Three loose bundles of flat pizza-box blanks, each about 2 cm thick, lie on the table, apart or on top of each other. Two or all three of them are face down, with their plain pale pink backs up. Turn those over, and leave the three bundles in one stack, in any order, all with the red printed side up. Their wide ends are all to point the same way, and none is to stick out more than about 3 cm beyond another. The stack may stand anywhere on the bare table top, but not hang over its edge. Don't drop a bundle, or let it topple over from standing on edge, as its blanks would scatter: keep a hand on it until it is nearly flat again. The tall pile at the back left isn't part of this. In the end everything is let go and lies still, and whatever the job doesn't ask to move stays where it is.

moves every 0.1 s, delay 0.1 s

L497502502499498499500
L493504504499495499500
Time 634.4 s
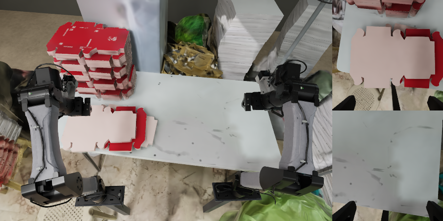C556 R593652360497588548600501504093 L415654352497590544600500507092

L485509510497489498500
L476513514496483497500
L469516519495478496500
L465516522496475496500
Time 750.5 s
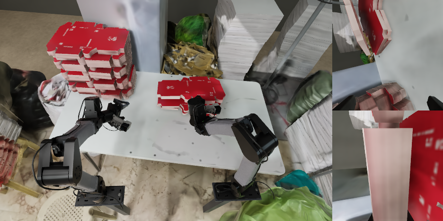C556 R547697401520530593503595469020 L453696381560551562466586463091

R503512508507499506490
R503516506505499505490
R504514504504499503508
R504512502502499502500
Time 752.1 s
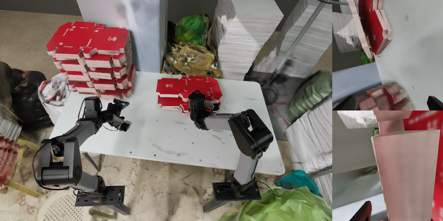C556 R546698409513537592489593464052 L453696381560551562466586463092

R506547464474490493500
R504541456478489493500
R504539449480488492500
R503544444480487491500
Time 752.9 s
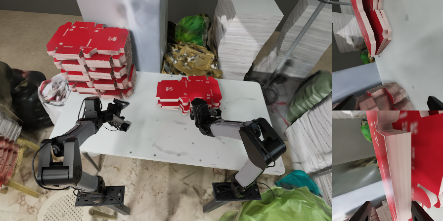C556 R544695395501541591490591460052 L453696381560551562466586463092

R505529441480486487513
R509553450475488483513
R511576459471490479507
R513593465468492476500
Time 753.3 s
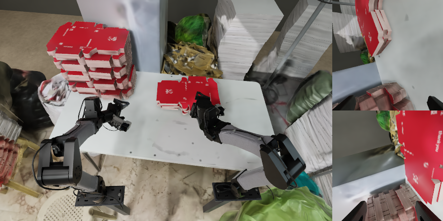C556 R542678389494528596484594471064 L453696381560551562466586463092

R513596466467492475500
R512595467468492476500
R512593467468492476500
R512587469470492477500
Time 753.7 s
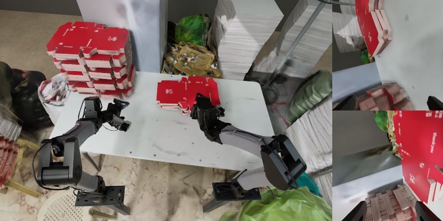C556 R542682388493533594487593467064 L453696381560551562466586463092

R512571472474494480500
R510539469480494484500
R510510471484496487520
R509489472488498490520
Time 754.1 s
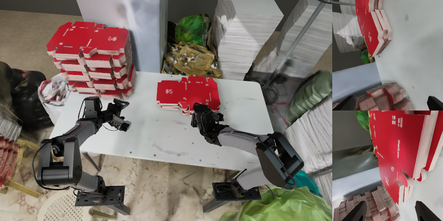C556 R542695382491549587500587451074 L453696381560551562466586463092

R510480478491500492518
R510481483492501493508
R513496486491502492500
R515507487490503492500
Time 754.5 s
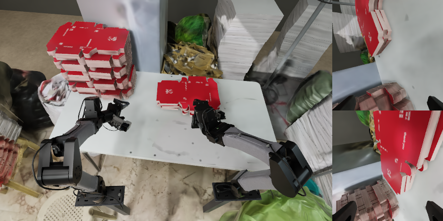C556 R540686379489549586502587451091 L453696381560551562466586463092

R514509488491503492500
R513507490493503493500
R512504491494503494500
R512503492494503495500
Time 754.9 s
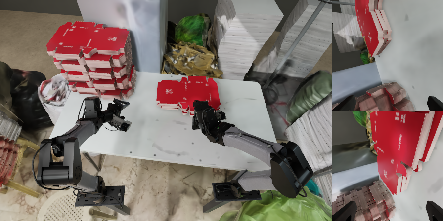C556 R541687378490552585504586448091 L453696381560551562466586463092

R512503492495503495500
R511505493495503495500
R510510493495503495500
R508512494495502495500
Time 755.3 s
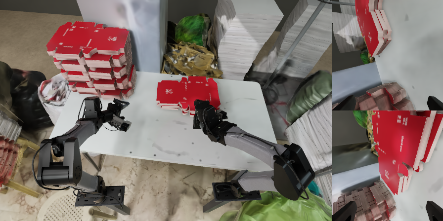C556 R542685377491552585504585448091 L453696381560551562466586463092

R505510495496501496500
R503507497497501498500
R501504498
R500502500
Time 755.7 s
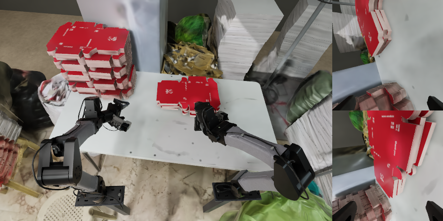C556 R544688376494556583506583445091 L453696381560551562466586463092

hold
hold
hold
hold
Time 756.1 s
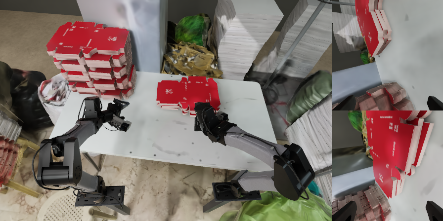C556 R544688376495556583506583444091 L453696381560551562466586463092

hold
hold
hold
hold
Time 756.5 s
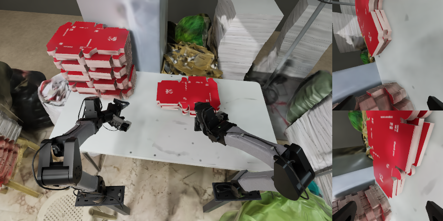C556 R544688376495556583505583444091 L453696381560551562466586463092

hold
hold
hold
hold
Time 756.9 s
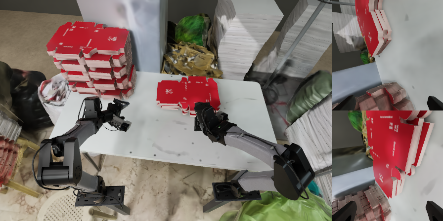C556 R544688376495556583506583444091 L453696381560551562466586463092

hold
hold
hold
hold
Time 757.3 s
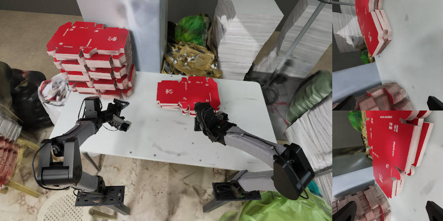C556 R544688376495556583506583444091 L453696381560551562466586463092

done
